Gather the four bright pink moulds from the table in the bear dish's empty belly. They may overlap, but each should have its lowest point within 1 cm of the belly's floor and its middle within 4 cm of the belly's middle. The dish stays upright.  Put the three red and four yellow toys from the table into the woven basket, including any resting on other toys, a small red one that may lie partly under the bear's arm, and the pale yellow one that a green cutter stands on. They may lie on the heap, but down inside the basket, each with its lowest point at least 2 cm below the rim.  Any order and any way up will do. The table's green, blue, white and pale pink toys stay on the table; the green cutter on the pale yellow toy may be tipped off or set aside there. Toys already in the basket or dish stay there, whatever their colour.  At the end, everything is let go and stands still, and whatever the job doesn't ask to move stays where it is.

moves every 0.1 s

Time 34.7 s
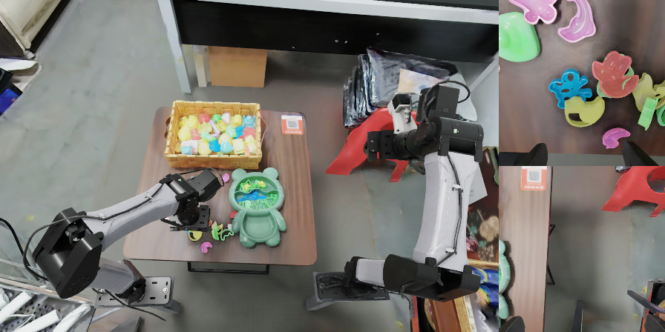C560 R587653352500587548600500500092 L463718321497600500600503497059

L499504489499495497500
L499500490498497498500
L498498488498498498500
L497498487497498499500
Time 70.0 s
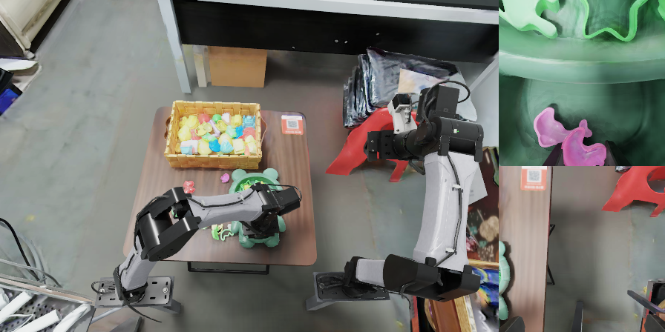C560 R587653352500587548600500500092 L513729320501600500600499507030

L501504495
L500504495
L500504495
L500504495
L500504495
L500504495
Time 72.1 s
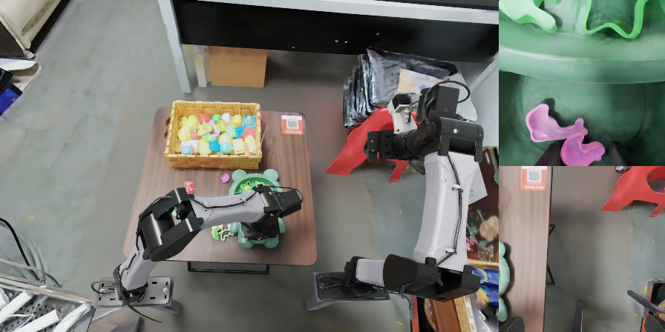C560 R587653352500587548600500500092 L513729319499600498600502509039

L497446504502503498500
L483443523509511494500
L470443541517519489500
L456455559525526487500
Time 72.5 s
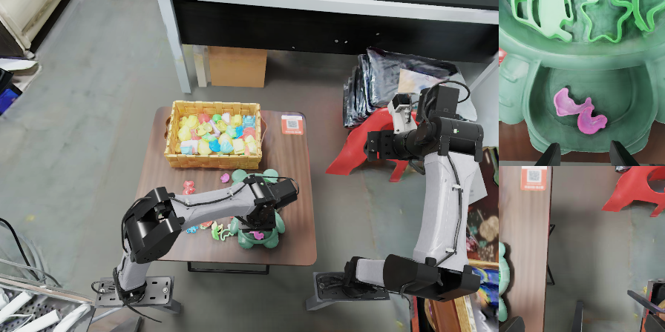C560 R587653352500587548600500500092 L507717323503600503600497500039

L453469572531530486500
L460483577536534487500
L468487579540536488500
L476487579542535488500
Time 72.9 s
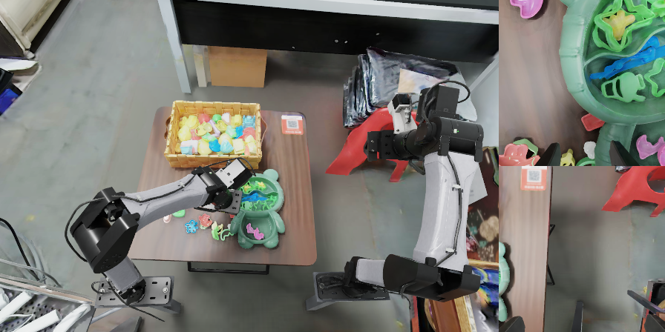C560 R587653352500587548600500500092 L487718341514597522596492474039

L480484579544534489500
L490484569540529490500
L498485558536525491500
L510481542529519491500
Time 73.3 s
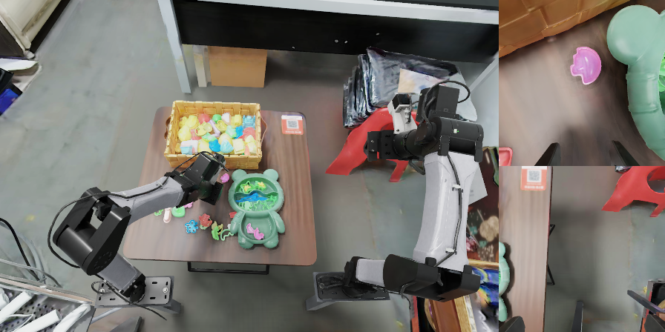C560 R587653352500587548600500500092 L477723356524588541588498453039

L515480531523514492500
L516478523517509492500
L513480518513506493500
L510483514510504495500
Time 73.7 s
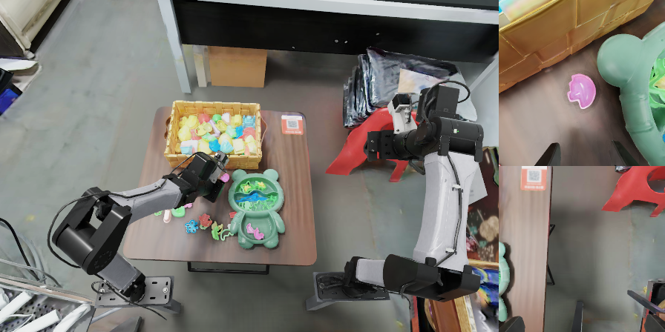C560 R587653352500587548600500500092 L479722360530583547584500446039

L507485512509503496500
L507486511508503496500
L507486511508503496500
L507486511508502496500
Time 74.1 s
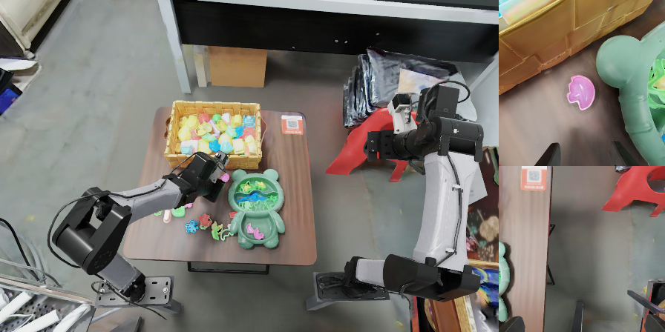C560 R587653352500587548600500500092 L479722360531583547584500445039

L507486511508502496500
L507486511508502495500
L506486511508502495500
L506486511508502496500
L506487511508502496500
L506487510508502496500
L506487511508502496500
L506487510508502496500
L506487510508502496500
L506487510508502496500
L505487511508502496500
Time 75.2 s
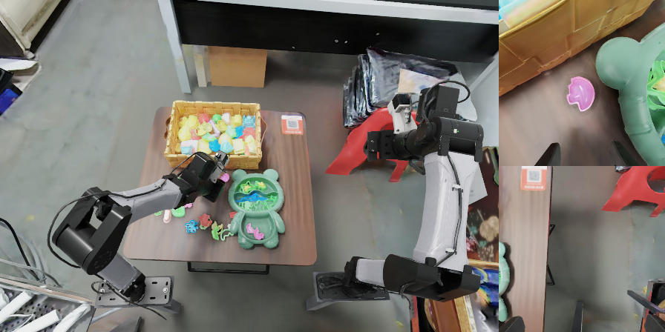C560 R587653352500587548600500500092 L480721360531582547584500445039

L505487511508502496500
L506487510507502496500
L505487509506502496500
L505488509506501496500
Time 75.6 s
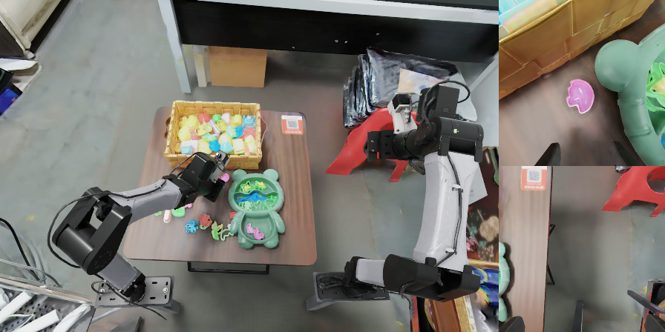C560 R587653352500587548600500500092 L480721360532582548583500444039

L505488509506501496500
L504488509506501497500
L504488509506501497500
L504488509506501497500
L504488509506501497500
L504488509506501497500
L504488508506501497500
L503490506504501497500
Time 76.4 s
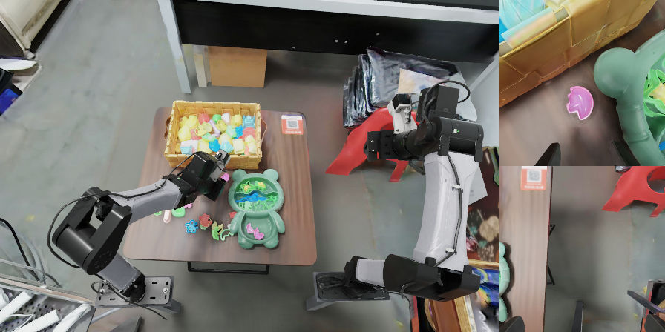C560 R587653352500587548600500500092 L481720362533580550583501444039

L501492504503500498500
L501493503
L501494502
L501494502
L502496505502501498500
L503498507502502498500
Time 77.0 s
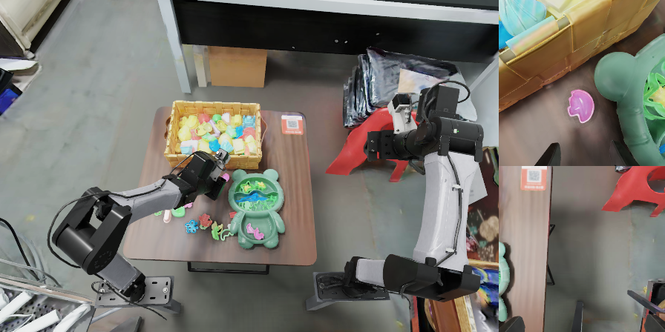C560 R587653352500587548600500500092 L481719363534579551582501443039

L506502513502504498500
L509507517501506499500
L512516519500507499500
L515517521502507498500
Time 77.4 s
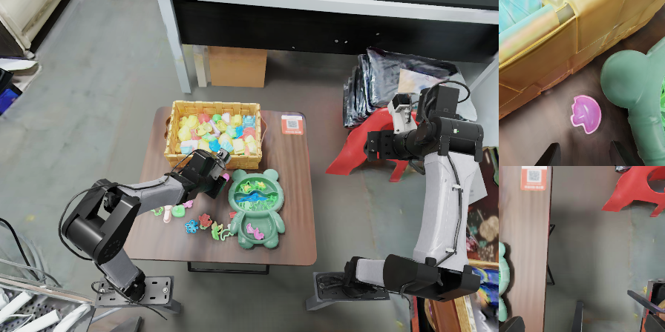C560 R587653352500587548600500500092 L481725365535580548580501440039

L514515518503506497500
L512513514504504497500
L510506512504503497500
L509503510504502497500
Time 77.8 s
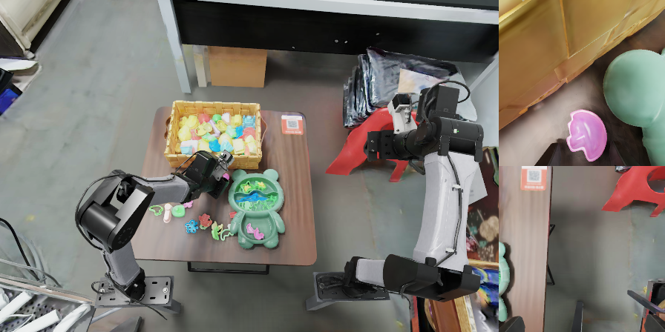C560 R587653352500587548600500500092 L483731368537580548578501437039

L507501507502501497500
L505501505
L504500504
L503501503
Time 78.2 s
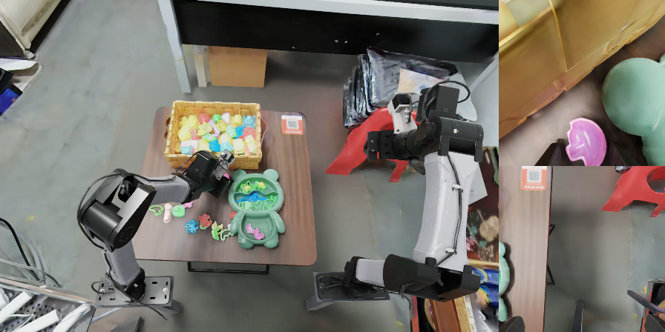C560 R587653352500587548600500500092 L484730369539578549577501437039

L502501503
L502501503
L502501503
L502501502
L502501502
L502501502
L502501503
L502501502
L502501502
L502500502
L502500502
L502500502
L502500502
L502500502
L502500502
L502500502
L501500502
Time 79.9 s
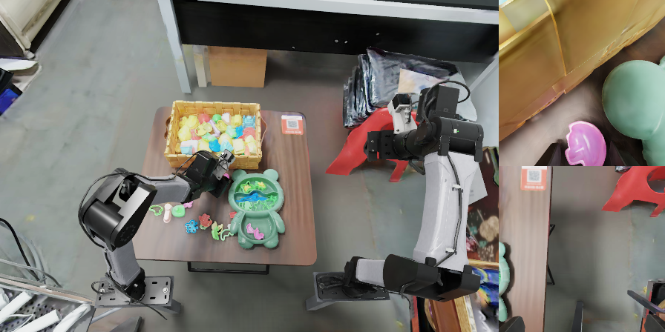C560 R587653352500587548600500500092 L485731369539578549577501436039

hold
L500500501500500500495
L500500501500500500495
L500500500500500500494
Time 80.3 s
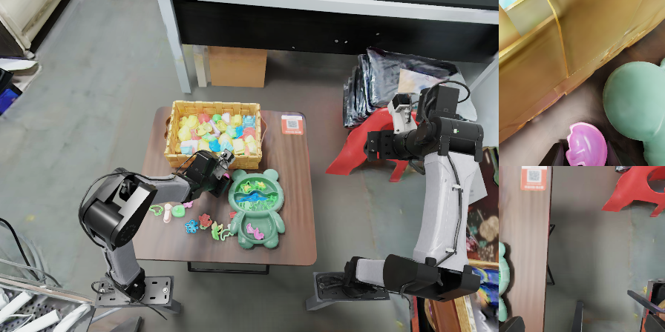C560 R587653352500587548600500500092 L485731369540578549577500437034

L501500500500500501494
L500500500500500501494
L500500500500500501494
L500500500500500501494
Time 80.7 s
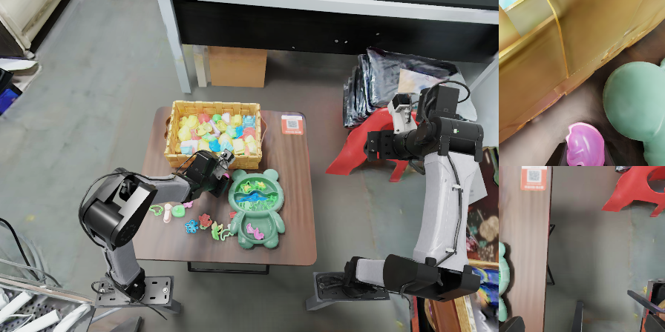C560 R587653352500587548600500500092 L485731369540578549577500437027

L500500500500500501494
L500500500500500501495
L500500500500500501495
L500500500500500501507
hold
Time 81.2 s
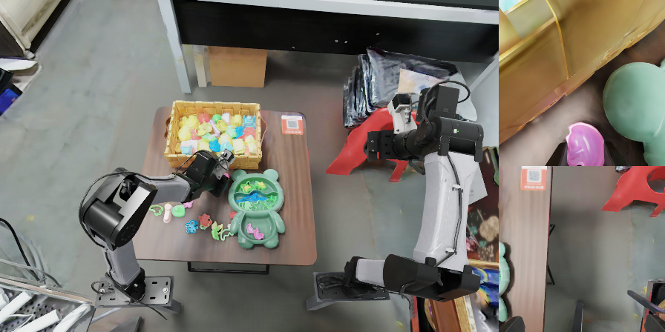C560 R587653352500587548600500500092 L485731370540578549577500437027

hold
hold
hold
hold
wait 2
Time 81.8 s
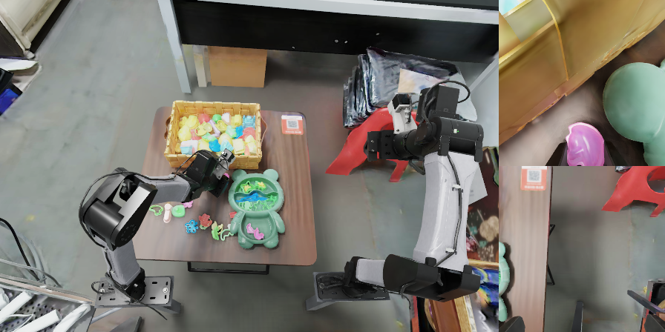C560 R587653352500587548600500500092 L485731369540578549577501436027

hold
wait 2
L500492500
L500485500
L502465498
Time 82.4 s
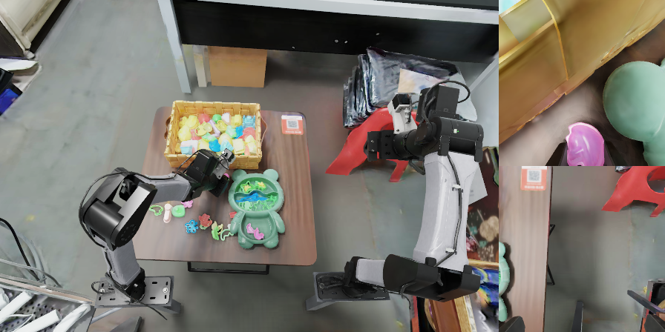C560 R587653352500587548600500500092 L484730369538579547577500436027

L503446496500501500500
L516437480499507505500
L529441462497513511500
L537464440492520517500
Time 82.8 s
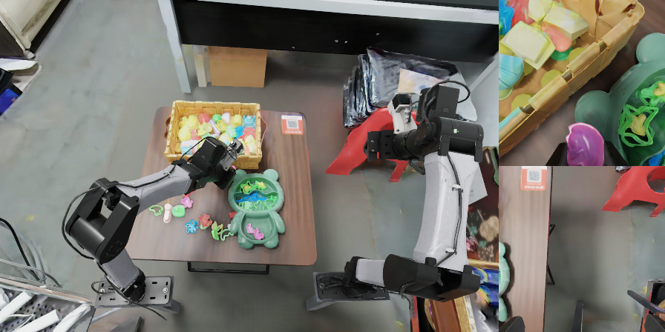C560 R587653352500587548600500500092 L494712365540580544571503430027

L534485428488522522500
L526499426486522524500
L525505428486522524500
L525517431485522524500
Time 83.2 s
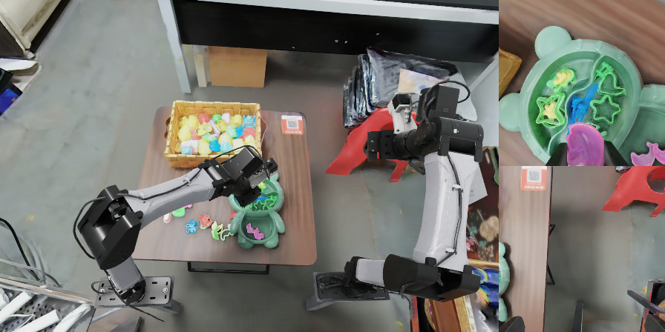C560 R587653352500587548600500500092 L510707344535590526549506413027

L524526431485523523500
L517537441487520520500
L512545450488517516500
L502547469491510511500
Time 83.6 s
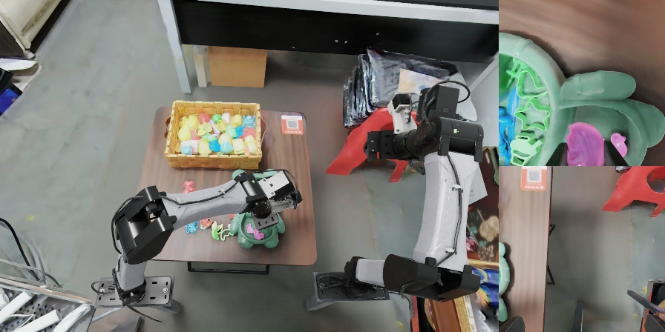C560 R587653352500587548600500500092 L519719327521597510528504404027

L497544482494505506500
L496530490496502502500
L497522493497501500500
L499515494
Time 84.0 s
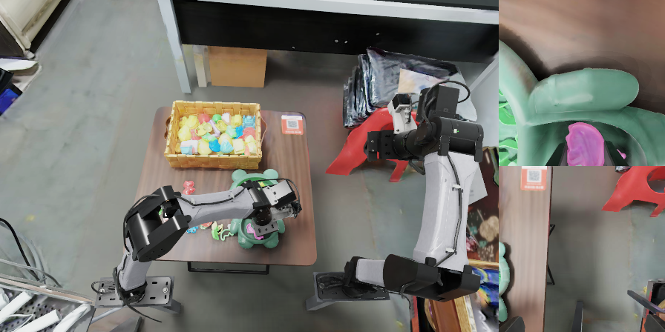C560 R587653352500587548600500500092 L518726325518598508526503403027

L499512494
L497511493497501500500
L496511492497501501500
L495511492496501501500
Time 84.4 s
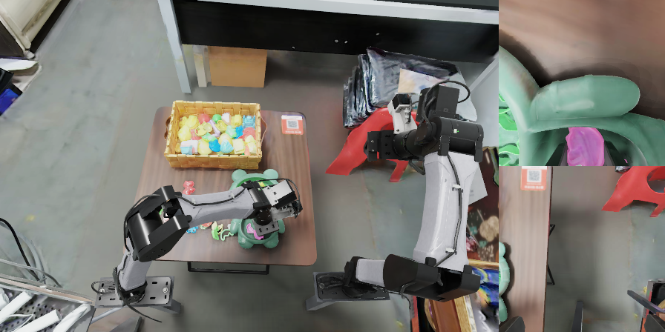C560 R587653352500587548600500500092 L519726326519598508526503403027

L495511492496501501500
L495511492496501501500
L495511492497501501500
L494511492496501502500
L494510492497501502500
L494510492497501502500
L494510492496500502500
L494510492496500502500
L494510492497500502500
L494510492497500502500
L494510492496500502500
L494510492496500502500
L494510492497500502500
L494510492497500502500
L494510492496500502500
L494510492496500502500
L494510492497500502500
L494510492497500502500
L494510492497500502500
L494510492497500502500
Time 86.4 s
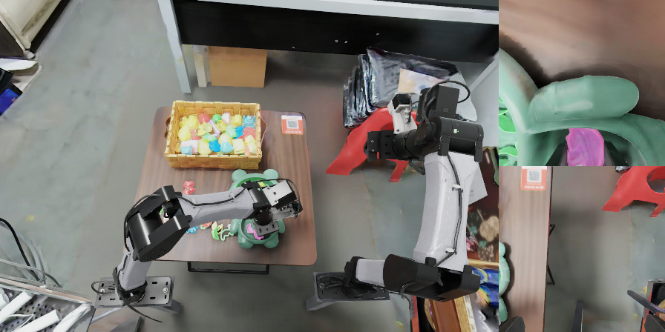C560 R587653352500587548600500500092 L519726326519598508525503403027

L494510492496500502500
L495508493497500501500
L498506495
L499504496
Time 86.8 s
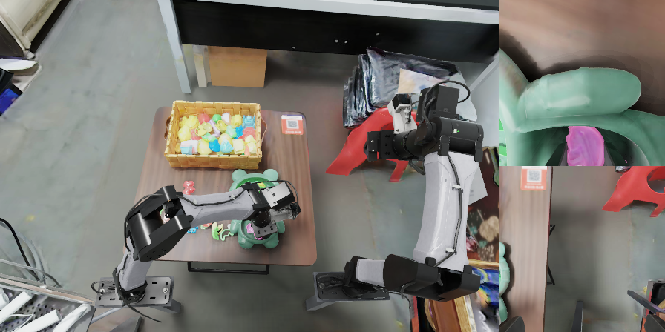C560 R587653352500587548600500500092 L518728325518598507525502403027

L500502496
L500502496
L499502496498500500514
L499502496498500500508
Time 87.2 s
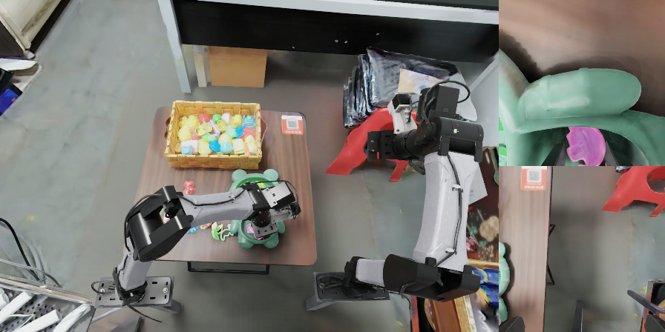C560 R587653352500587548600500500092 L518728325518598507525502403035

L499502496
L499502496
L499502496
L499502497
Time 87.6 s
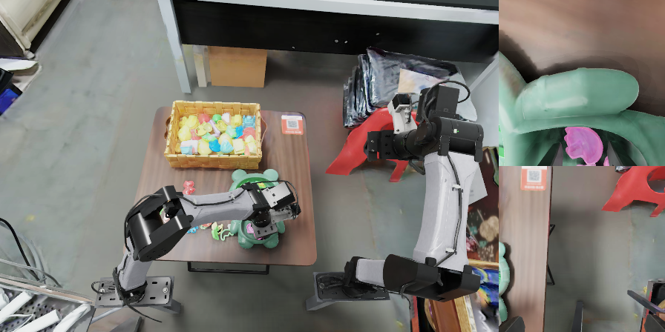C560 R587653352500587548600500500092 L518728324518598506525501403036

L499502497
L501494499
L503486500
L501465501
L500445502
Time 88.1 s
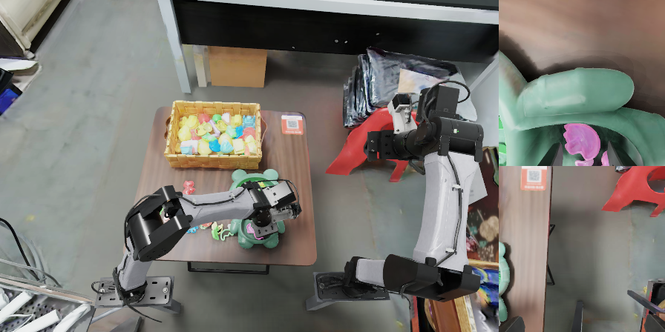C560 R587653352500587548600500500092 L519726324518598505525500403036

L475444509498492501500
L447449514496484503500
L424461520495478505500
L413474524494474507500
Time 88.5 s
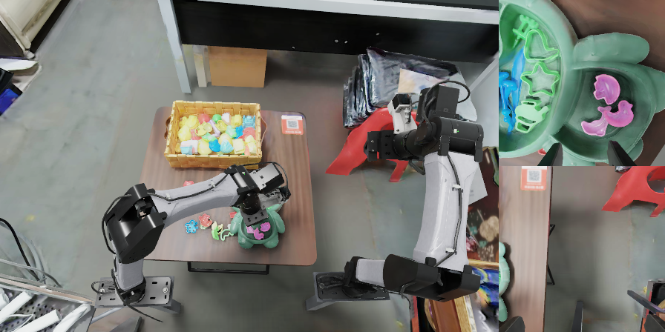C560 R587653352500587548600500500092 L506714330516599505538498407036

L413487521493473508500
L417493518493474508500
L420494518494474508500
L421494518496475507500
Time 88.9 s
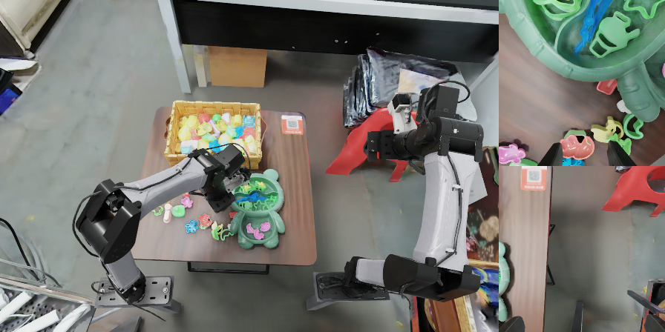C560 R587653352500587548600500500092 L480715339507600501562496422036

L425496517497476507500
L428498515498478507500
L441502512499483507500
L452505508500487506500
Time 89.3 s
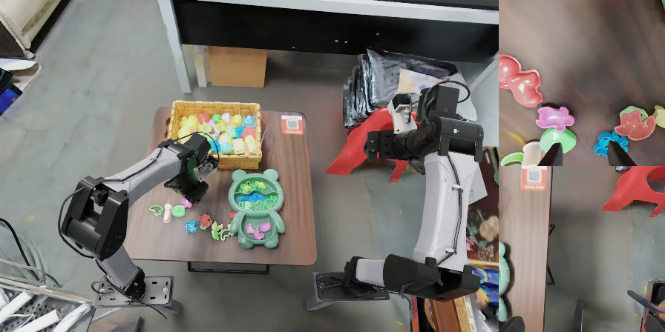C560 R587653352500587548600500500092 L460718345503600497580496440036

L470504503501493505500
L482502503503497503500
L491497504504499502500
L492495505504500502500
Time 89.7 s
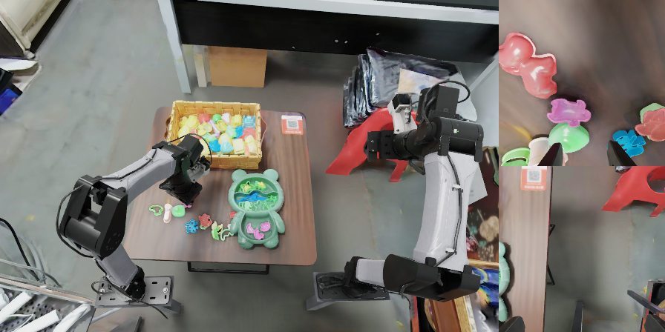C560 R587653352500587548600500500092 L456721344501600496582496443036

L492493505504500502500
L492493504503500502500
L492493503503500503500
L492493503503500503500
L492493503503499503500
L492493503503499502500
L492493503503500502500
L492493503503500502500
L492493503503500502500
L492493503503500502500
L492493502503500502500
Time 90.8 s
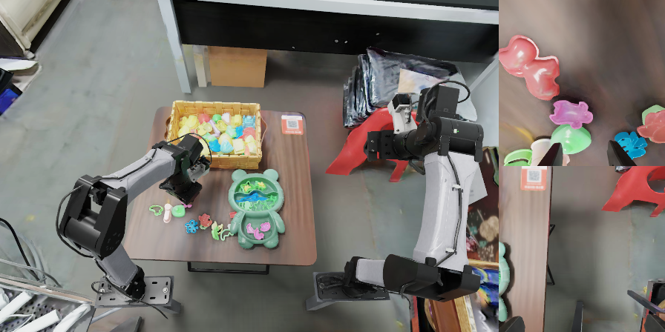C560 R587653352500587548600500500092 L456721345501600497582497443036

L493493502503500502500
L495494501
L496495500
L496495500
